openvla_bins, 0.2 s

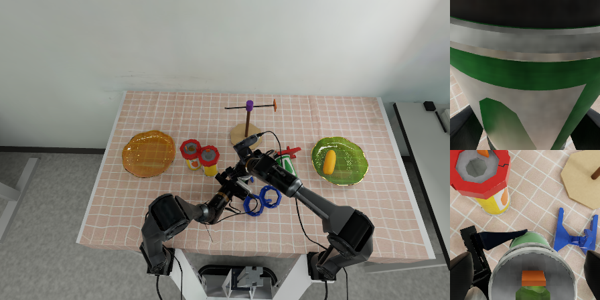R 59 56 910, -23 2 97, 84 -50 21, 92. L 60 107 1021, 51 -52 69, 78 62 -11, 67. Camera 1034, -1 -49 -87

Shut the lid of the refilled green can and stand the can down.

134 129 111 127 127 127 231 128 128 128 128 128 128 65
